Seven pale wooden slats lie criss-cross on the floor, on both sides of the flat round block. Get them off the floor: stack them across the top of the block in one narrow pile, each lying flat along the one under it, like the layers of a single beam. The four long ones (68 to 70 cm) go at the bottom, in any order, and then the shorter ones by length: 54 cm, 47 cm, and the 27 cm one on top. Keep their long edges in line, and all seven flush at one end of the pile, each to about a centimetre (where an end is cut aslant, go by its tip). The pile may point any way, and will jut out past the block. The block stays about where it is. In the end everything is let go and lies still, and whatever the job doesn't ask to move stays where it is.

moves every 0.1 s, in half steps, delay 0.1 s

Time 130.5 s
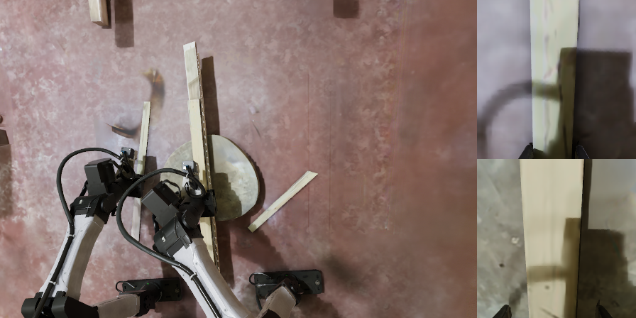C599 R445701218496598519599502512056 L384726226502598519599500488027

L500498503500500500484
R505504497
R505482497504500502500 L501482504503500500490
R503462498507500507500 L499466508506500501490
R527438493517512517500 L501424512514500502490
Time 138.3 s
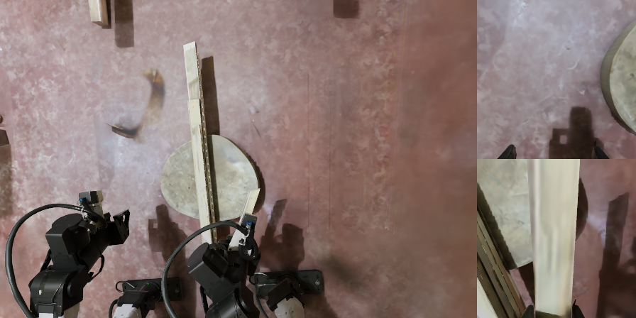C599 R471685192494596529597512478023 L387685205493594534599501516050

R378506449500448500490 L477516492494516499500
R389520458499454498490 L491516494496510498500
R427530476499472498490 L501514494497506495500
R457532491499486498490 L501512494498504494500
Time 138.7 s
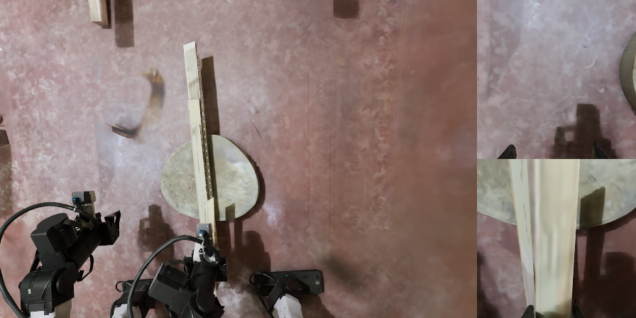C599 R451690183490597523599508509023 L382686204493594533599504510050

R482518498 L501512494498502494500
R492512496 L501512494
R498508494 L502510496
R497506495 L502510496
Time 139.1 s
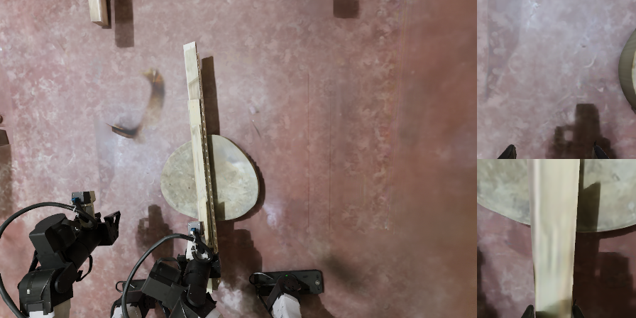C599 R449691184489597523599509510023 L381686204495594533600503509050

R497506495 L502508496
R495506493 L500506497
R498506494
R499502496
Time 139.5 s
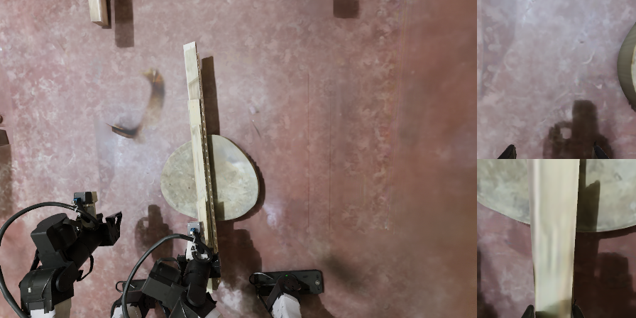C599 R449692184489597523599509511023 L382687203496595531600501509050

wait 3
R498506497498500497490
R498514497495500493490
R498522497493500490490
R499524498492500489490
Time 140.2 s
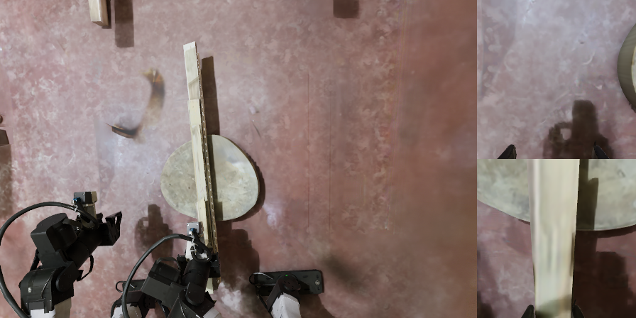C599 R449694183492597522599506512023 L382687203496595532600501509050

R499520498493500490490
R499516498494500492490
R499508498
hold
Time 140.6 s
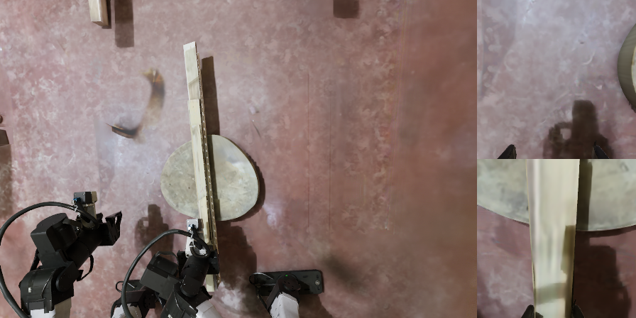C599 R449697183496598520599502512023 L382687203496595532600501509050

hold
hold
hold
R497496500
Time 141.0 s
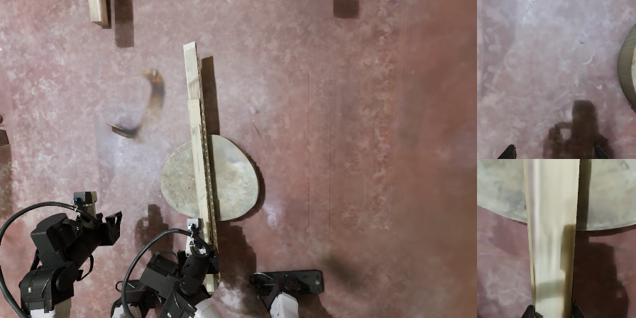C599 R449698183497598519599501512023 L382687203496595532600501509050

R497494502
R497496502
R497496502
R497496502
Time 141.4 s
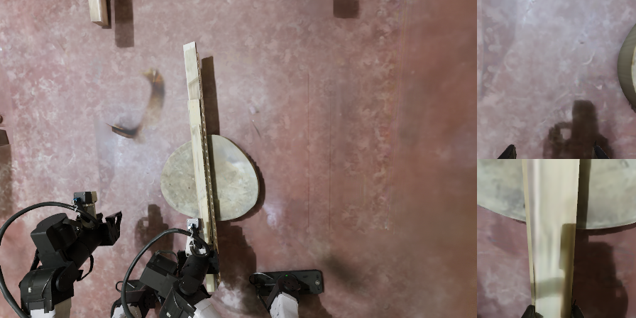C599 R449698183497598518599500512023 L382687203496595532600501509050

R498496501
hold
hold
hold
R500498500501500502526
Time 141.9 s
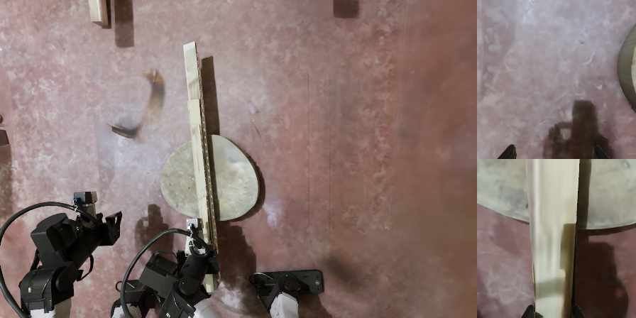C599 R449697183497598518599501512023 L382687203496595532600501509050

R500498500501500502526
R500500500500500500516
hold
hold
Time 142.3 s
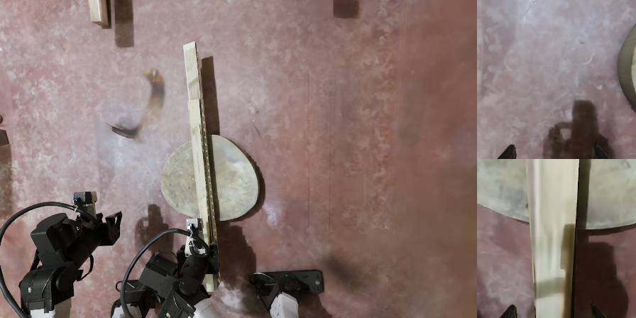C599 R449697183497598518599501512048 L382687203496595532600501509050

hold
R501484502505500507500
R501470502506500513500
R505434494511500526500
R510406486516500536500
R522392448504500534500
R528390416491498526500
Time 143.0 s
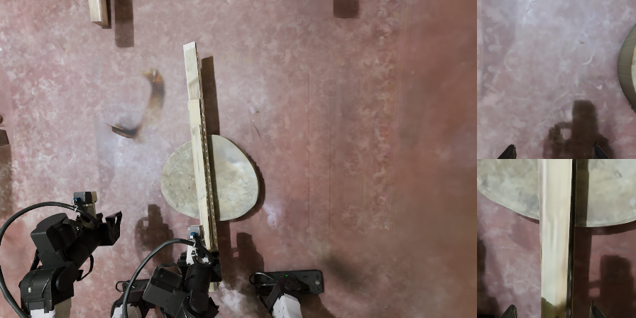C599 R451684180483595524598514513048 L382687203496595532600501509050

R523410405480498517500
R517428410477500512500
R507454431477502506500
R504468448482504506500
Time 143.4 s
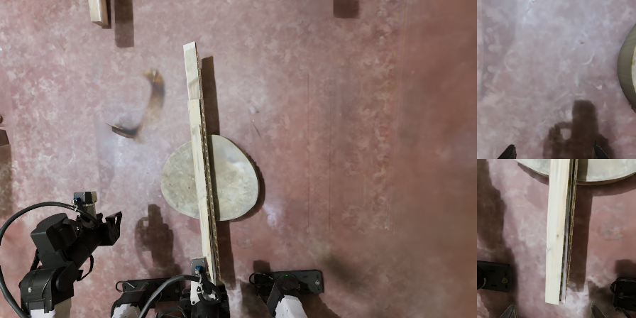C599 R456671165477596514597520516048 L382687203496595532600501509050

R501484470488506504500
R498494484492506503500
R500500493496504501500
R501500494
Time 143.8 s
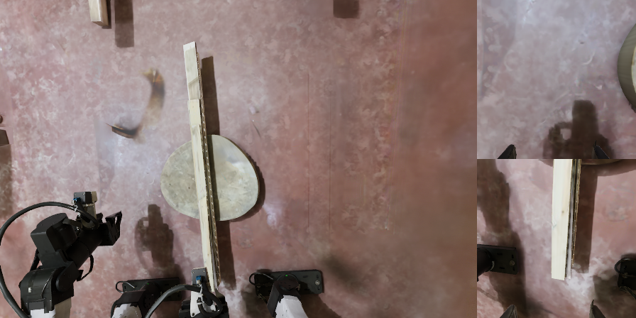C599 R456669162476596511597522514048 L382687203496595532600501509050

R499500496
R499500496
hold
hold
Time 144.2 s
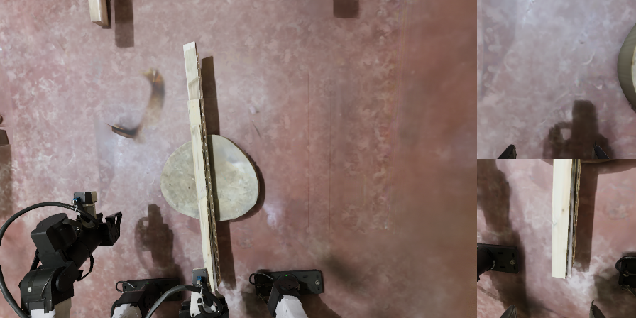C599 R456668162476597510597523513048 L382687203496595532600501509050

hold
hold
hold
hold
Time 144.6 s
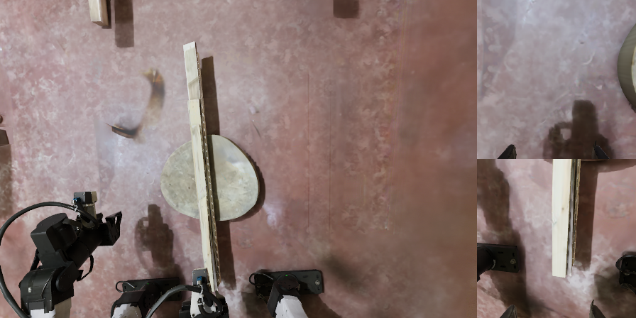C599 R456668162476597510597523513048 L382687203496595532600501509050

hold
hold
hold
hold
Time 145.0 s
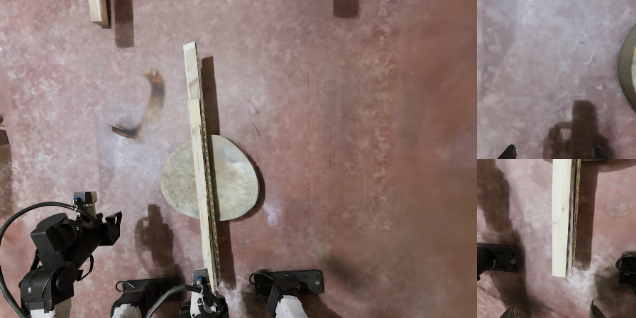C599 R456668162476597510597523513048 L382687203496595532600501509050

hold
hold
hold
hold
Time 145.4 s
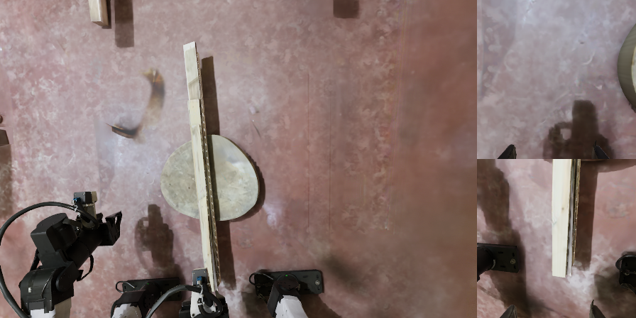C599 R456668162476597510597523513048 L382687203496595532600501509050

hold
hold
hold
hold
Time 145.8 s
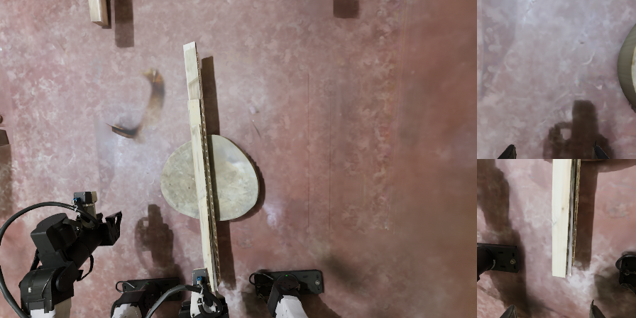C599 R456668162476597510597523513048 L382687203496595532600501509050

done
